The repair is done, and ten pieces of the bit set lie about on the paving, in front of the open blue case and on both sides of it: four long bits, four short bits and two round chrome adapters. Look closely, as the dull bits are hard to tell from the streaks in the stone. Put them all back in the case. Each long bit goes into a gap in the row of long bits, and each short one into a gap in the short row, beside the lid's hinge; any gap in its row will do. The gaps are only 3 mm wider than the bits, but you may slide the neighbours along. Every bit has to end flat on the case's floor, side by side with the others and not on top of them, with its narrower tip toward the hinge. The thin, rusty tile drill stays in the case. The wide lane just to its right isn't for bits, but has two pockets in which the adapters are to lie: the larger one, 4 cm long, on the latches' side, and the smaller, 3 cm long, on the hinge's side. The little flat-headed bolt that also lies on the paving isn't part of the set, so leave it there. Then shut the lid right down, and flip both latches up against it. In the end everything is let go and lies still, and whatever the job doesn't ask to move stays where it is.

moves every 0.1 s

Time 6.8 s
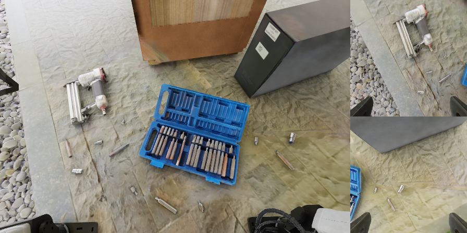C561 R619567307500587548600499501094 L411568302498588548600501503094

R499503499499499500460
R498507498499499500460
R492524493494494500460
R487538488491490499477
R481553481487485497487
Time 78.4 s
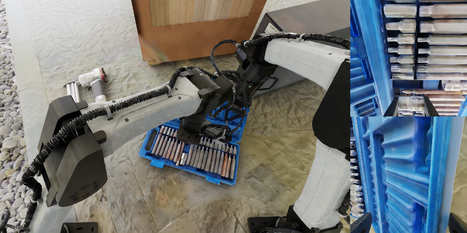C561 R549630325473594478528529592091 L514632301500600500471500404029

R500493497
R501496497
R501498496
R502500497
R502501497
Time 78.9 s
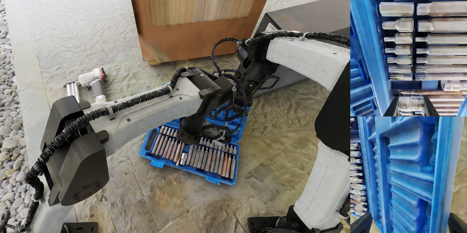C561 R548628325472594479527529592091 L514632301499600499470499405029

R501501498
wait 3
L501501500
L501502499
L501504499
L501507498
L501508498
L502510498
L503509499
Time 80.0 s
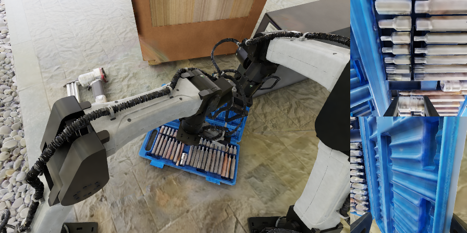C561 R549628324472594478527530591091 L514633300498600498470498405029

L504509500
L504508500
L504508500
L504508500
L504508500
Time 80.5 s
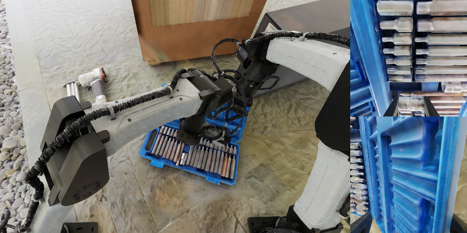C561 R549628324472594478527530591091 L514633301499600499470499405029

L503508499
L502506499
L502503499
hold
hold
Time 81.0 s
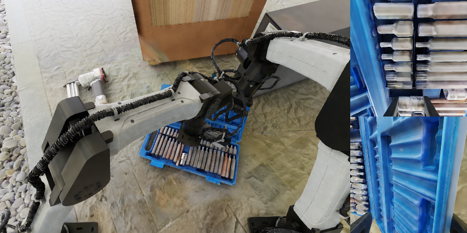C561 R549628324472594478527530591091 L515635300499600499470499405029

hold
hold
L500499500500500500514
L500499500500500500507
hold
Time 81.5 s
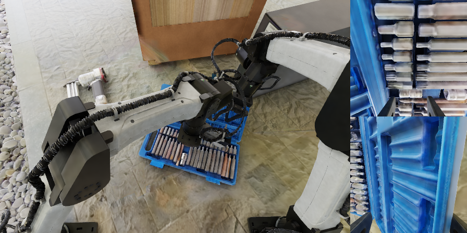C561 R549628324472594478527530591091 L515635300499600499470499405037

hold
L500498500
L500497500
L499488499501499500500
L499480498501498499500
L492473488504486494500
L485467479507474488500
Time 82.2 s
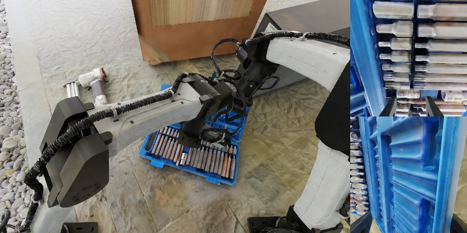C561 R549628324472594478527530591091 L512636298498600498476498403036

L478465470512461482500
L485460473518453474500
L491465479521450470464
L492473484522448470464
L491481490521449470485
